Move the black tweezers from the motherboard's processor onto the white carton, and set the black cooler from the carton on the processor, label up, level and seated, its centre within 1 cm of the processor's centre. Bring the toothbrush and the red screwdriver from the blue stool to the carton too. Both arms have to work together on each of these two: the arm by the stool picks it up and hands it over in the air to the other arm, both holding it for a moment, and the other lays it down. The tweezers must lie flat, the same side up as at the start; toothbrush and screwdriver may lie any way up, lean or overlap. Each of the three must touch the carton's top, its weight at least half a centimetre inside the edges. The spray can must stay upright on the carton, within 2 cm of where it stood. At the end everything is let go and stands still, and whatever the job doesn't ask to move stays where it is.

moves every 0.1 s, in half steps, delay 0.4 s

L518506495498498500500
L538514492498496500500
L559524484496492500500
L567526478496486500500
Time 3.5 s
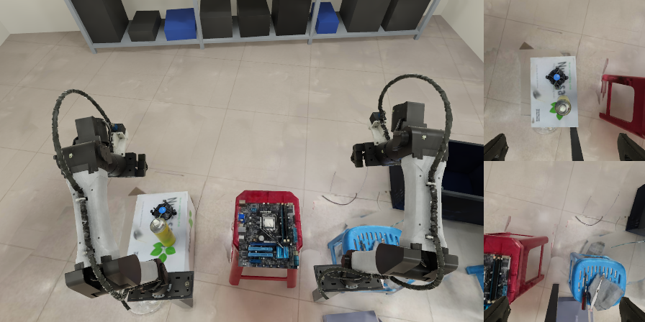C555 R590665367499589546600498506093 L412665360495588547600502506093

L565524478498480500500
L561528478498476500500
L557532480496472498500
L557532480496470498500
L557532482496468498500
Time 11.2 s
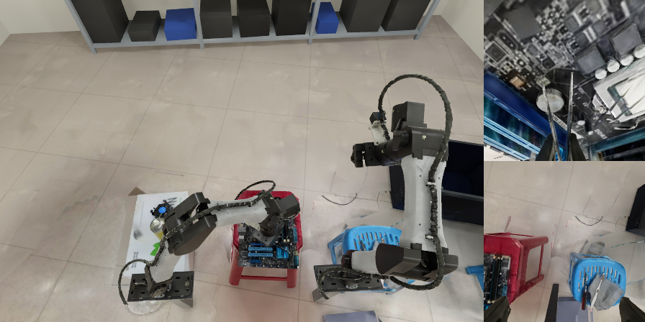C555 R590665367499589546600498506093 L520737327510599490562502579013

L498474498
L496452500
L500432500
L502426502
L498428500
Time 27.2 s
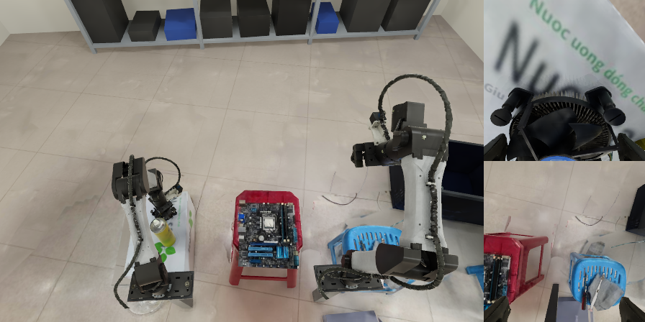C555 R590665367499589546600498506093 L402791380496600500571502430092

L490508497
L492504499
L494500500
L496500502
L496500502
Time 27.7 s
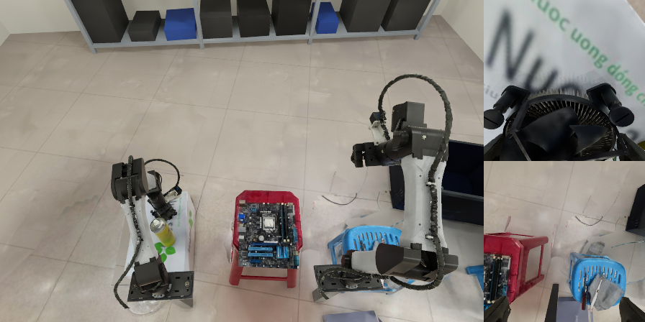C555 R590665367499589546600498506093 L401793379497600499571502430092

L496500502
L496500500
hold
hold
hold
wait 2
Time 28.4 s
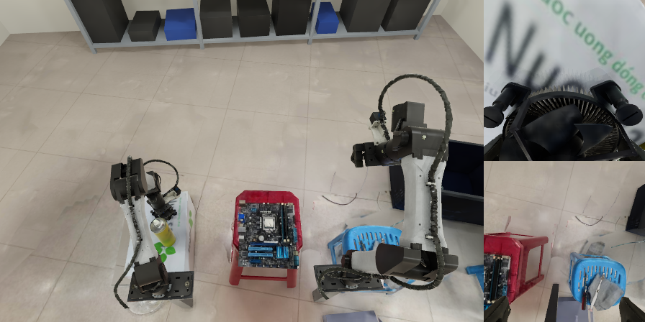C555 R590665367499589546600498506093 L399794379497600499572502430092

hold
L502500500498500500494
L500500500498500500494
L500500500498500500488
L500500500500500500488
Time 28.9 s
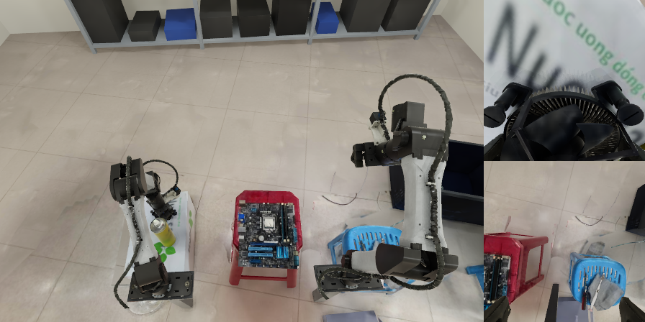C555 R590665367499589546600498506093 L400794379498600500572502430092

L500500500500500502494
L500500500500500502494
L498486504500500502494
L497474508500500502504
L497454510
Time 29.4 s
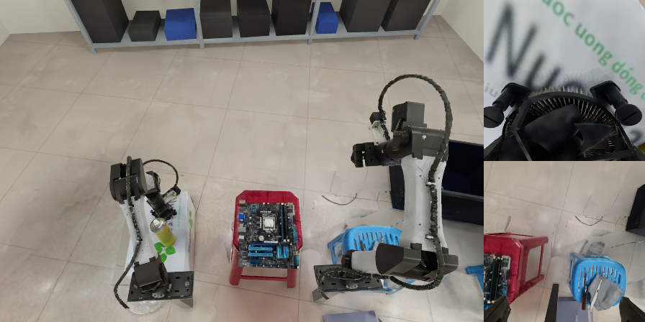C555 R590665367499589546600498506093 L400794379498600499572501430088

L497432510
L497424510
L493418516
L493434516
L497452508
L498466502
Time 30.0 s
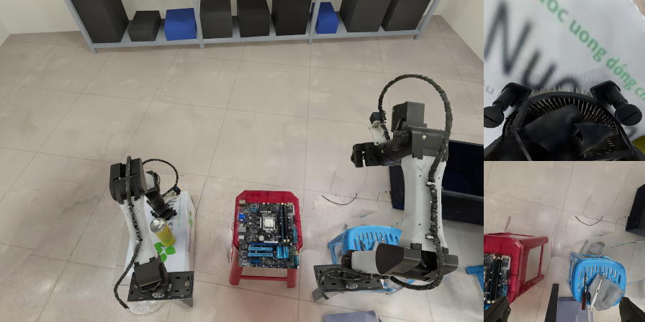C555 R590665367499589546600498506093 L400792378499600497572499430088

L498470502
L496470506
L499468508
L497470508
L495478510
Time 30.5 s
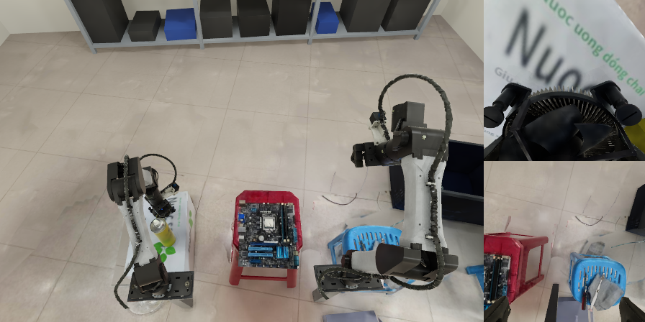C555 R590665367499589546600498506093 L399786380498600498572500430088

L496490506
hold
L500504496
L500504498
L500504498
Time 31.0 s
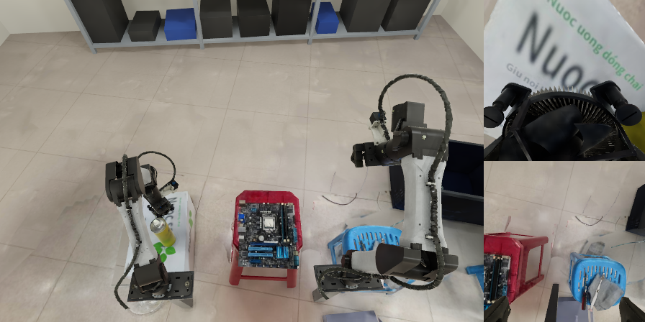C555 R590665367499589546600498506093 L399782380497600500572502430088

L502504498
L500504498
L500504498
L500504498
L502504498
L502504498
R505516490498500500500 L516492503500502498500
R513532479496500500500 L531480508
R516546471494500500500 L551460513500506498500
R518544471496498498500 L563440516500508498500
R513538477500496498500 L561428518502508500500
R511538481500496500500 L559420516504508500500
R511538483498496500500 L559422506502508498500
